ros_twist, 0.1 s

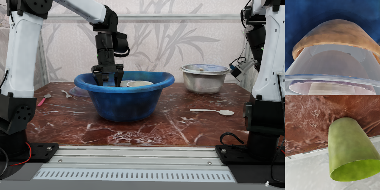R 265 -462 132, -3 -44 -90, 96 -25 9, 29. L 233 101 99, -27 -12 -95, 40 -92 0, 49. Camera -438 -30 303, 95 3 -31, 3 -100 0

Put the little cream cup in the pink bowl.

right_twist: {linear: {x: 0.007, y: -0.034, z: -0.066}, angular: {x: 0.05, y: -0.05, z: 0.03}}
right_gripper: {position: 0.030}
left_twist: {linear: {x: 0.000, y: 0.000, z: 0.000}, angular: {x: 0.00, y: 0.00, z: 0.00}}
left_gripper: {position: 0.063}
